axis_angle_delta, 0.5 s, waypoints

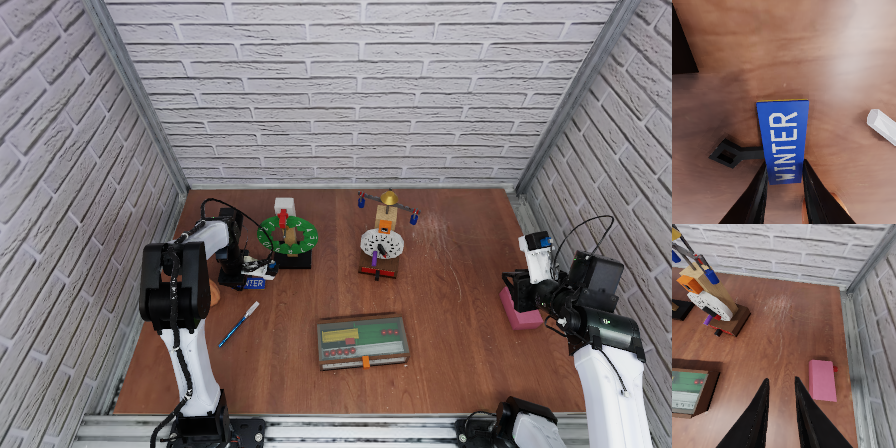R 270 -322 240, 76 16 -63, 20 -98 0, 26. L 380 324 13, 0 1 -100, -100 0 0, 33. Camera -108 50 896, 62 0 -79, 0 -100 0

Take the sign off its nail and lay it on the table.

right position: 0.0 0.0 0.0; gripper: 2.6
left position: -1.1 -0.2 -0.4; rotation: -0.29 0.95 -0.07 2.8; gripper: 2.8
